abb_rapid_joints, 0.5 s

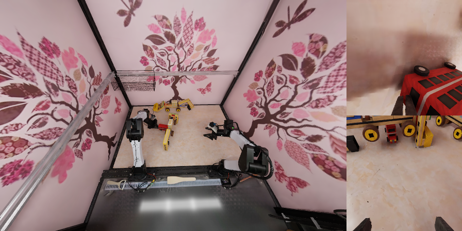R joints -13 76 42 -34 -57 -64, 280 -224 135, 39 77 -50, 89 -45 0, 69. L joints 2 126 93 -59 36 0, 409 214 31, -3 -57 -82, 3 -82 57, 0. Camera -140 80 871, 64 -3 -77, -4 -100 0
T_ROB_R: MoveAbsJ [-12.7,75.9,42.2,-33.8,-57.1,-63.5], vmax, fine, tool0;
T_ROB_R: g_MoveTo 68.5;
T_ROB_L: MoveAbsJ [1.5,126.2,93.3,-59.0,35.6,0.1], vmax, fine, tool0;
T_ROB_L: g_MoveTo 0.0;

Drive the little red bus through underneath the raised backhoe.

T_ROB_R: g_MoveTo 69.3;
T_ROB_L: MoveAbsJ [-5.1,120.8,88.1,-51.2,35.3,-8.7], vmax, fine, tool0;
